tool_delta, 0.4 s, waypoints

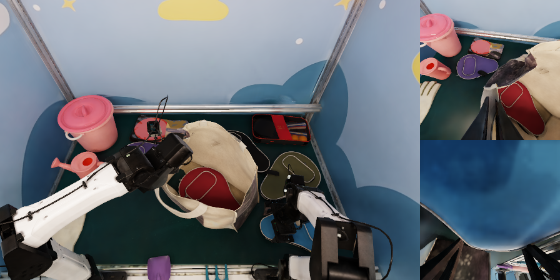R 229 854 295, -29 96 -1, 15 3 -99, 96. L -144 592 419, -11 65 75, 99 -1 16, 12. Camera 879, 1 77 63, 100 -1 0

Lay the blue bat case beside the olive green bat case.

R462494381509513460501 L496508506495496494497
